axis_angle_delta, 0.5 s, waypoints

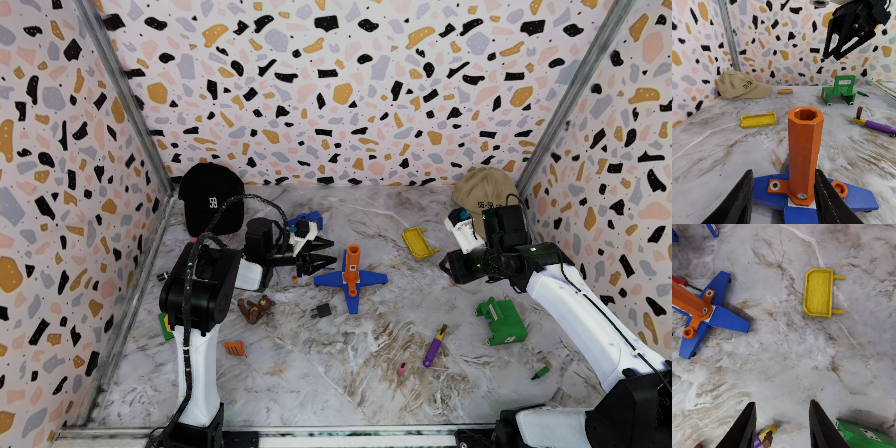R 331 -215 186, 53 28 -80, 40 -92 -5, 37. L 408 57 125, 13 -99 -6, -99 -13 -1, 44. Camera -139 70 867, 65 -3 -76, -2 -100 3

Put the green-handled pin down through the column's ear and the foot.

right position: -2.3 -8.3 -1.5; rotation: 0.05 0.45 -0.89 24.7; gripper: 3.6
left position: -2.0 5.6 2.9; rotation: 0.90 0.18 0.39 21.4; gripper: 4.4
